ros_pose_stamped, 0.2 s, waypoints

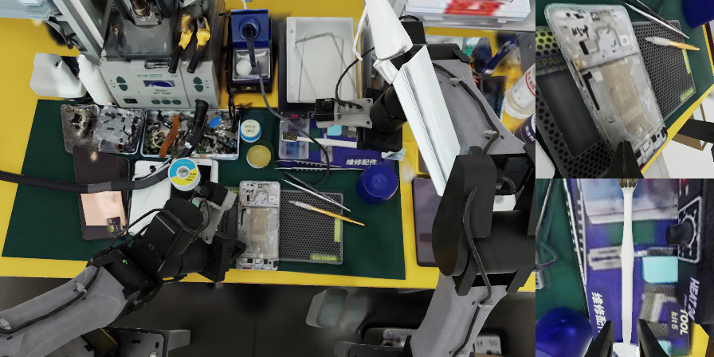R 390 -165 45, -4 22 -98, 100 -2 -5, 24. L 183 42 25, 25 -65 -72, -32 -76 57, 0. Camera 69 -16 815, 29 2 -96, 7 -100 0
right_pose: {position: {x: 0.3900, y: -0.1646, z: 0.0446}, orientation: {x: -0.712, y: -0.694, z: -0.061, w: 0.093}}
right_gripper: {position: 0.0238}
left_pose: {position: {x: 0.1830, y: 0.0416, z: 0.0255}, orientation: {x: 0.920, y: -0.111, z: 0.178, w: 0.331}}
left_gripper: {position: 0.0000}

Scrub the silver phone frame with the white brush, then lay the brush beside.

right_pose: {position: {x: 0.3911, y: -0.1663, z: 0.0368}, orientation: {x: -0.712, y: -0.693, z: -0.062, w: 0.092}}
right_gripper: {position: 0.0381}
left_pose: {position: {x: 0.1828, y: 0.0446, z: 0.0215}, orientation: {x: 0.925, y: -0.105, z: 0.176, w: 0.320}}
